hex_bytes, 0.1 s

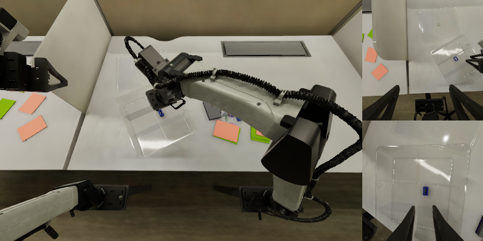R -85 441 275, -32 91 27, 85 15 51, 33. L -340 257 222, 3 89 46, 100 -1 -4, 94. Camera 554, -1 91 41, 100 1 0

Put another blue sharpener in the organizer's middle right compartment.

7B786E7E07E57E5817A28800800800800800800000
